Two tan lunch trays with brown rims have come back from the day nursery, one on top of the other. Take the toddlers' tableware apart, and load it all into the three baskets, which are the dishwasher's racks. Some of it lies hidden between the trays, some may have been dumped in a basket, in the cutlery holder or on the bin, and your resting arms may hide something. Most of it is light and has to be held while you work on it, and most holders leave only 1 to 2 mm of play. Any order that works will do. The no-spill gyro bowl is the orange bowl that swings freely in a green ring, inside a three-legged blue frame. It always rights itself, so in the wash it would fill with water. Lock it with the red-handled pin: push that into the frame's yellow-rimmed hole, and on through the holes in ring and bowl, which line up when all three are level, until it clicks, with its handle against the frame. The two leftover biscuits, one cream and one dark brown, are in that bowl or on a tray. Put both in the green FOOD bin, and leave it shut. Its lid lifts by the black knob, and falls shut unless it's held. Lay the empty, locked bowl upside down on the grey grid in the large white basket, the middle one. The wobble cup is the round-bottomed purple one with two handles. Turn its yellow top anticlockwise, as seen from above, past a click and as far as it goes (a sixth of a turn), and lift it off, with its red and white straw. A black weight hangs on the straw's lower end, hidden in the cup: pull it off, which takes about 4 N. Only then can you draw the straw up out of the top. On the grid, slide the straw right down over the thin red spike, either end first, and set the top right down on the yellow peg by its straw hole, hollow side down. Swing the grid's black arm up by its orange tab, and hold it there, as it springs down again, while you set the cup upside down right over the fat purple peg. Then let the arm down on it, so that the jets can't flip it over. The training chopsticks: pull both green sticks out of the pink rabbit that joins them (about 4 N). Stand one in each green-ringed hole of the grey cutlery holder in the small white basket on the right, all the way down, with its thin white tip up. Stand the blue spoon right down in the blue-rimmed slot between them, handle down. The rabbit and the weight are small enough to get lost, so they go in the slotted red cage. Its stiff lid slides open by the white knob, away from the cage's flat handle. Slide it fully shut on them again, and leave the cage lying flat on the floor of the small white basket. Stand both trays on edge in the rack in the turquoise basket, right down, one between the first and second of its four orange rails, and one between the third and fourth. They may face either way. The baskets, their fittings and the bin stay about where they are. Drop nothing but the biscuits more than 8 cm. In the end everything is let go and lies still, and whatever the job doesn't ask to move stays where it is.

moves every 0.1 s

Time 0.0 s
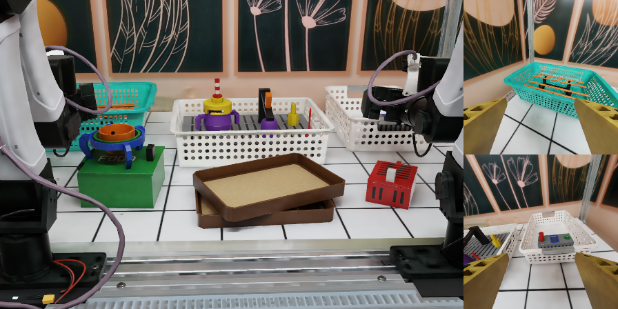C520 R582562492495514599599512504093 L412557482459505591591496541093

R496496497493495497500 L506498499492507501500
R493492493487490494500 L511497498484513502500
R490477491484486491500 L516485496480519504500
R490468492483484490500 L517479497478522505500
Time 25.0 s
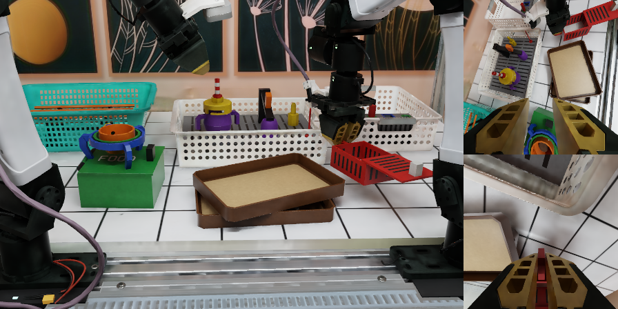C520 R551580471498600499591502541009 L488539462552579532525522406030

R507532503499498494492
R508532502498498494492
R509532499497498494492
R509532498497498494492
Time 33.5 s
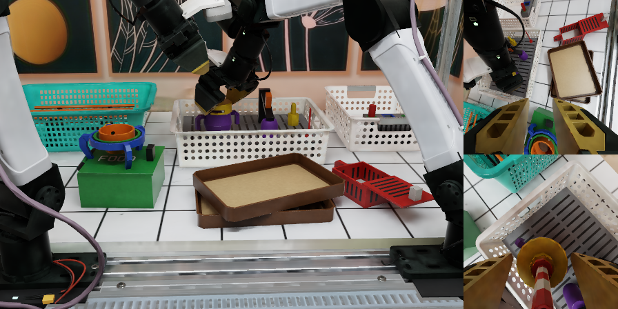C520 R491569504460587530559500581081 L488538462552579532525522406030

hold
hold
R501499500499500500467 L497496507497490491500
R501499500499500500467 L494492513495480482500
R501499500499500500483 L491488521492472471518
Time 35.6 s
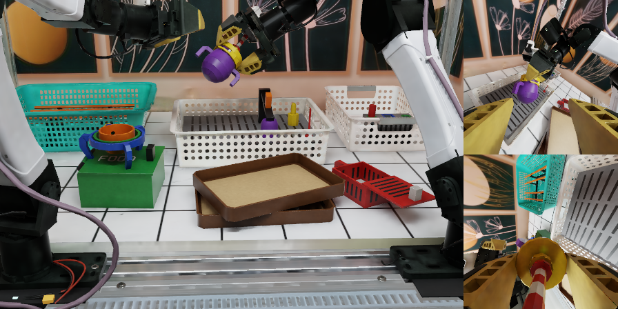C520 R496541502415551491550586512061 L481526483579519558561467428075

R481441466474488533490
R485450471486489524490
R491456479494491518490
R495465484498494512490
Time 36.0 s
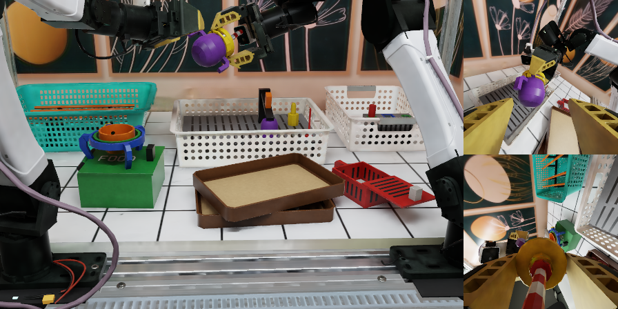C520 R492534497408533479534594498061 L481526483579519558561467428075

R498470488500496509490
R499472490502497508490
R499473490502497508490
R500475490503497507490
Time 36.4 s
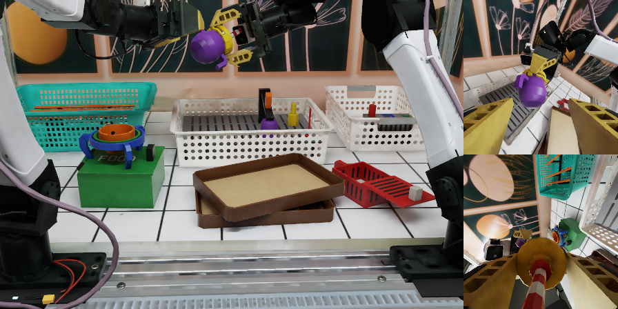C520 R492533497407529477530595496061 L481526483579519558561467428075

R501476491503498505490
R501480493504498504490
R501488496502499502490
R500498500
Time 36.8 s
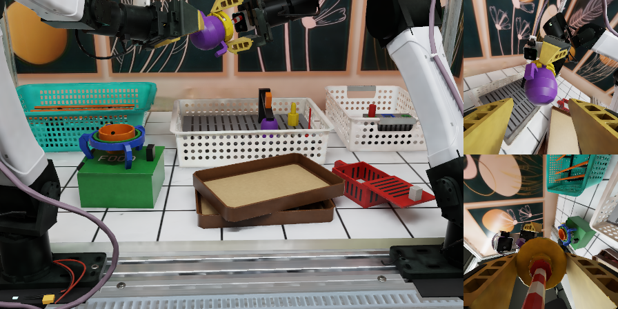C520 R492526494406525476526597499061 L481526483579519558561467428075

R500503502
R500504503
R500504503
R500504503
R500504502
R500505502
R500506502
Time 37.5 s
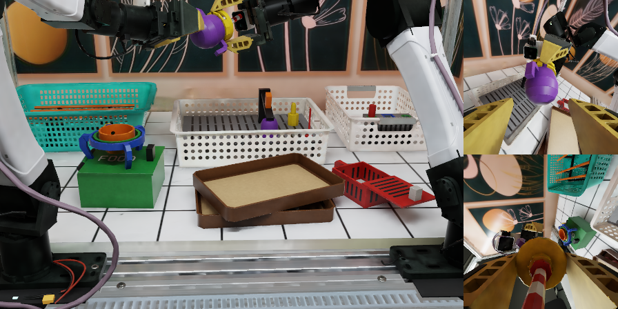C520 R492525494406524476525597500061 L481526483579519558561467428075

R500505502
R500505502
R500505502
R500506502
R500506502
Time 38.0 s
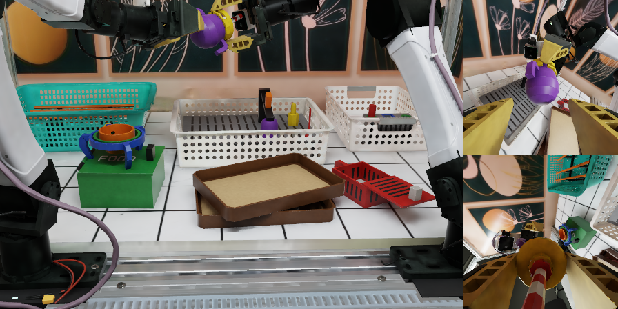C520 R492525494406525476525597500061 L481526483579519558561467428075

R500506502
R500505502
R500505502
R499504502
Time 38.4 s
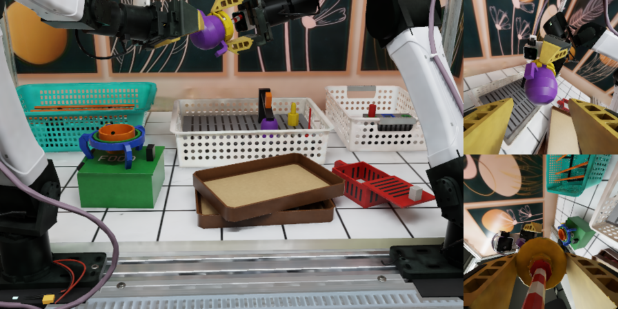C520 R492526494406525476526597500061 L481526483579519558561467428075

R500503501
hold
hold
hold
L507502505
